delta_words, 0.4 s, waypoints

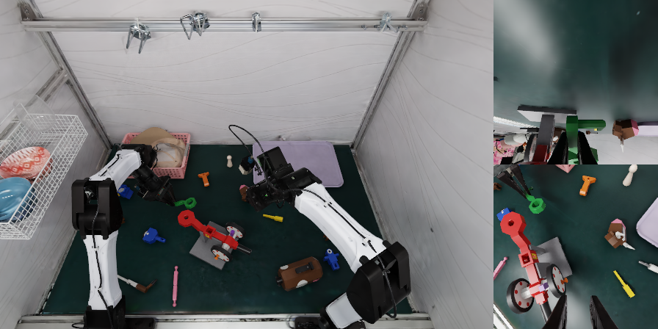R 17 677 443, -45 82 36, 76 14 64, 24. L -272 824 519, 50 84 -20, 31 4 95, 8. Camera 900, 0 76 65, 100 0 0

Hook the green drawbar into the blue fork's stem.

R left 64 up 9 away 46 tipaway 6 cw 28 tipleft 20 open 1 L right 44 up 37 away 23 tipnear 12 ccw 19 tipright 21 close 8
